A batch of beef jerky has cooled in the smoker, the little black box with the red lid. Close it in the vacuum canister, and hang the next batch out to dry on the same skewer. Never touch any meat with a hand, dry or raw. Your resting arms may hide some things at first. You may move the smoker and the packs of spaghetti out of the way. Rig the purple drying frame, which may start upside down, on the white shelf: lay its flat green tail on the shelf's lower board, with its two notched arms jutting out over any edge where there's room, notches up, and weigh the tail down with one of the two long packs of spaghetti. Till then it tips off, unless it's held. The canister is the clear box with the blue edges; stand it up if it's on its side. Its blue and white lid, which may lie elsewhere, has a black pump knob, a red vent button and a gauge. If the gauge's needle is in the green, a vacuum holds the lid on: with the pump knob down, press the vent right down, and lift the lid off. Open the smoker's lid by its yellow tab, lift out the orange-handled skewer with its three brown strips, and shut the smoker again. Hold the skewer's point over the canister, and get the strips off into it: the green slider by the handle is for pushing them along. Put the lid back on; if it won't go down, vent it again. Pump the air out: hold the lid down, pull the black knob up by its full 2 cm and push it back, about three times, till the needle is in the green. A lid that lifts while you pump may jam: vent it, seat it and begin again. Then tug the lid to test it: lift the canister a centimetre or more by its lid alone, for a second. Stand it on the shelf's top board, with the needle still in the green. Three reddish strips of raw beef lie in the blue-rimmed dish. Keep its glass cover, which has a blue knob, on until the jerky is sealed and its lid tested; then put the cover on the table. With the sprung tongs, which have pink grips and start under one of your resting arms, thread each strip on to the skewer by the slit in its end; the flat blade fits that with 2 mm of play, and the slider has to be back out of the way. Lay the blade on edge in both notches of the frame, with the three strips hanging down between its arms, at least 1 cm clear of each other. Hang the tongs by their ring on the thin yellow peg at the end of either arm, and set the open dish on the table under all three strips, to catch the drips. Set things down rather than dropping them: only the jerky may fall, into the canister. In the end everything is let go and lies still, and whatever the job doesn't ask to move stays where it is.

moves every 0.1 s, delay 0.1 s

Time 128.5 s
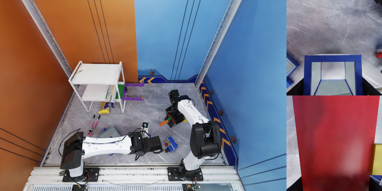C550 R552695364508598516549510413078 L499694325508586551598502483078

R538517496494523484490 L507510509502510497490
R536516495494519484490 L507506506502508496490
R534518495494514483490 L506504505501506496490
R530519495494509483490 L507502503500504495490
R528521495495507483490 L506502502500503495490
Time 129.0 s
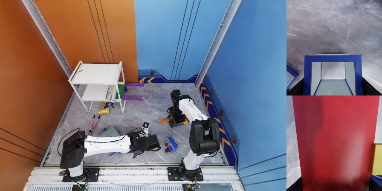C550 R555698365510599512532509406078 L499698328510585552597504475078

R529523494494506483490 L504503502500503496490
R529523491493505483490 L503502501499502496490
R529523488492505483490 L503504501499502497490
R529524486491505483490 L502507500499502497490
R529524486491505483490 L502510500499502498490
